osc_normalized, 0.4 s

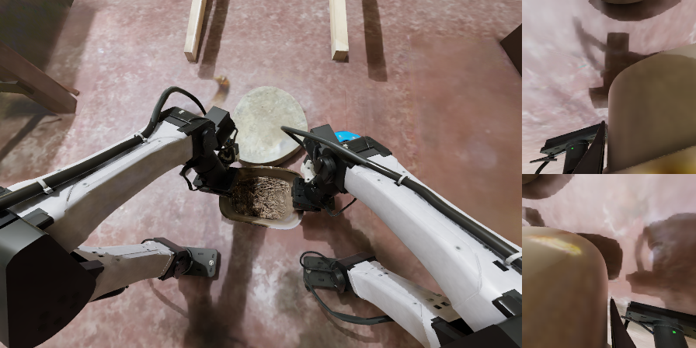R 161 -96 81, -20 27 -94, -9 -96 -26, 5. L 182 100 87, -25 -19 -95, -16 -96 23, 7. Camera 72 -16 599, 32 5 -95, 7 -100 -3

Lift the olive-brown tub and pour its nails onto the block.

[0.124, 0.010, 0.333, -0.032, -0.352, 0.005, 1.00, 0.117, 0.004, 0.331, -0.041, -0.341, 0.004, 1.00]
